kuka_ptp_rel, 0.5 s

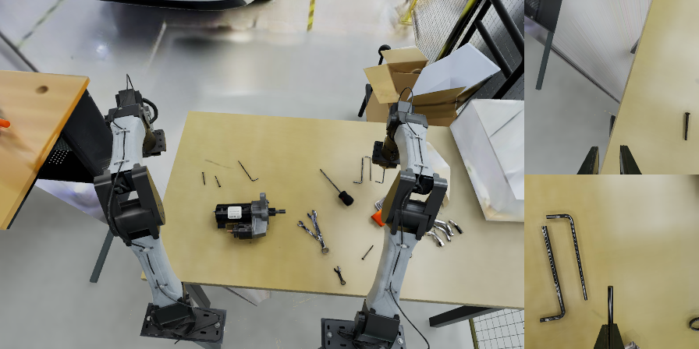R joints -9 139 128 -69 7 2, 502 -331 83, 15 -15 -98, -22 -97 12, 3. L joints 21 119 107 -60 1 5, 447 397 142, 30 9 -95, 27 -96 -1, 17. Camera -109 30 918, 54 3 -84, 8 -100 1

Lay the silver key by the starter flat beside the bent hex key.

R: PTP_REL {A1 0.20, A2 3.38, A3 -1.78, A4 4.79, A5 0.23, A6 1.84}
R: GRIP(0.0)
L: GRIP(17.7)
